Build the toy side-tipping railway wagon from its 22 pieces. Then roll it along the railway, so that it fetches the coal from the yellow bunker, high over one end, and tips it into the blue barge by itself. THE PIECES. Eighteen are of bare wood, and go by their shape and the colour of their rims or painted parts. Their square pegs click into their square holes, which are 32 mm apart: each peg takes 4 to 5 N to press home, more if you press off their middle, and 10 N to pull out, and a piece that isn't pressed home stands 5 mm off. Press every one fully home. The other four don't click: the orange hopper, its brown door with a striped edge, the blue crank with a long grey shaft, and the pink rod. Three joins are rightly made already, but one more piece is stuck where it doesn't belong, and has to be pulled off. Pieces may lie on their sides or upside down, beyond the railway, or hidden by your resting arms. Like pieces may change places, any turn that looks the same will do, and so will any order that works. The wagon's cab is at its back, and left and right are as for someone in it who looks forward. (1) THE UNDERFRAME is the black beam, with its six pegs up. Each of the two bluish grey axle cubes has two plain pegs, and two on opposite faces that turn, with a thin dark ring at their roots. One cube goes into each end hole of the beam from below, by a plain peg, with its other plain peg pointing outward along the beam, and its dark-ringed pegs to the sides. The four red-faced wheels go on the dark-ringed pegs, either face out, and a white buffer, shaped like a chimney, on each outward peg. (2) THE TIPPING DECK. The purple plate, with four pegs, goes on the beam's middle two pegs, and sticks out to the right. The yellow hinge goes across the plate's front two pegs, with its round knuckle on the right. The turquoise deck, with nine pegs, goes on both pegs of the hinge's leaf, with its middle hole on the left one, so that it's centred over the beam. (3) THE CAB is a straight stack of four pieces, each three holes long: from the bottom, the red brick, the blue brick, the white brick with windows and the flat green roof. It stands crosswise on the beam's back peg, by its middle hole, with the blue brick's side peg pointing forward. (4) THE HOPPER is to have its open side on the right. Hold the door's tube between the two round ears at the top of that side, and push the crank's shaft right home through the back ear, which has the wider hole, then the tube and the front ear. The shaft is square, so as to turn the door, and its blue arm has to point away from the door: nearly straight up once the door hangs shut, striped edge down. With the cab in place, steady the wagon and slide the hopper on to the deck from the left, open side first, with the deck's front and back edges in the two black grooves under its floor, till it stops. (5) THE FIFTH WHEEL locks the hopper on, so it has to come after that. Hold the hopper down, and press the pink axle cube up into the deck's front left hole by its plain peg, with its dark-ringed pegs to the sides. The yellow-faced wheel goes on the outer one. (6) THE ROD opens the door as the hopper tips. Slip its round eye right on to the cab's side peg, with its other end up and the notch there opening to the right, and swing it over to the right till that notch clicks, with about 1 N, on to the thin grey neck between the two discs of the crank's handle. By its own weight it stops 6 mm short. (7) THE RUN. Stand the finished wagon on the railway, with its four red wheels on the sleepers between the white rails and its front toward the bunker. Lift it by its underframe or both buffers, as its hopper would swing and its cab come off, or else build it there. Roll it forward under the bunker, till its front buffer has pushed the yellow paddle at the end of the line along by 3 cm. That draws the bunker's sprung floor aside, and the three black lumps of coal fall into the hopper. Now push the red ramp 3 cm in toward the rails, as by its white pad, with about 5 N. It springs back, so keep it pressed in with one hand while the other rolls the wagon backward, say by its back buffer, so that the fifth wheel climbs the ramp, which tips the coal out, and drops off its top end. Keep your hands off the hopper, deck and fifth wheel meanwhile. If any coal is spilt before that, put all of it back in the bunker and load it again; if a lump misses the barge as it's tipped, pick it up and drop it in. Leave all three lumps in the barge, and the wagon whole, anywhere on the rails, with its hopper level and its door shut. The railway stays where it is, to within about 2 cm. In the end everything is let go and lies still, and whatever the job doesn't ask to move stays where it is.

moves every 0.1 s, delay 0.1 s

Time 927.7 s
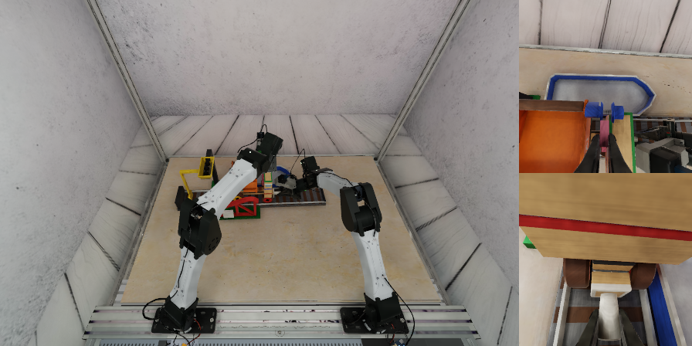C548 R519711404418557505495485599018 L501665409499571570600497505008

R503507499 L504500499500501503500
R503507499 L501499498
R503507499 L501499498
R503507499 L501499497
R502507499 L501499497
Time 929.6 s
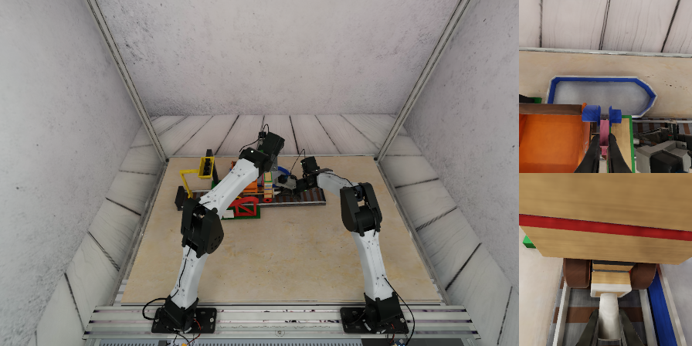C548 R519711404418557505495484599018 L502665410498571570600499504008

R502506499
R502506499
R502506499
R502506499
R502505499
R502505499
R502505499
R502505499
R501502500499501499500 L499500500
R500499501500500500500 L498500501500500499500
R500497501501500500500 L497500501
R500497501 L497501504
R500497501 L497501506
R500497501 L497502508
R500497501 L498502510
R500497501 L499502509
R500497501 L499502508
R500497501 L499502508
R500497501 L499502508
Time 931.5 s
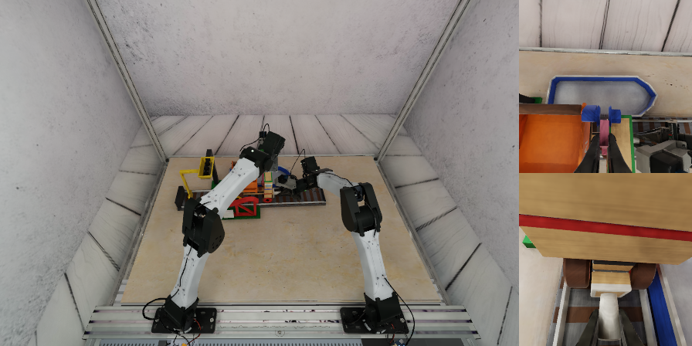C548 R519711404418557505495484599018 L502665410497571570600500504008

R500497501 L499502508
R500497501 L499502508
R500497501 L499502508
R500497501 L499502508
R500497501 L499502508
R499497501 L499502507
R499497501 L499501506
R499497501 L499501506
R500497501 L499501506
R500497501 L499501506
R499497501 L499501506
R499497501 L499501506
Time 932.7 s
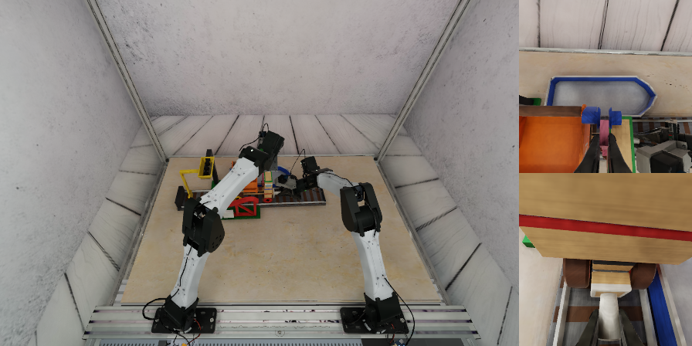C548 R519711404418558505495484599018 L502666410498572570600499503008

R499497501 L500501505
R499497501 L500500504
R499497501 L500500502
R499497501
R500497501
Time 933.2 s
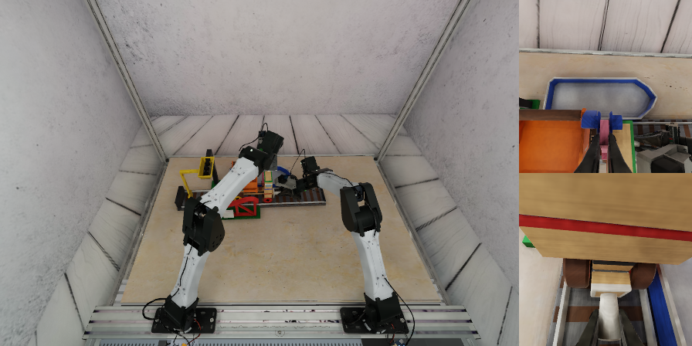C548 R519711404418558505495484599018 L502666411499571570600499503008

R499497501
R499497501
R499498501
R499497501
R500497501 L500500501501499499514
R499498501 L500500501501499499514
R499497501 L499502499499499500509
R500498501 L496507494497499502500
R499497501 L495509493495499503500
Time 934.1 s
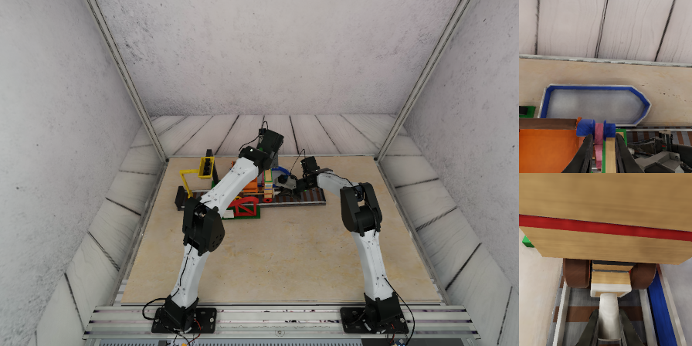C548 R519711404419558505495484599018 L503664414501568573600495503021

R499497501 L495509492495499503500
R499497501 L494510492495499503500
R500497501 L494510492495499503500
R500497501 L494510492495499503500
R500498501 L494510491494499503500
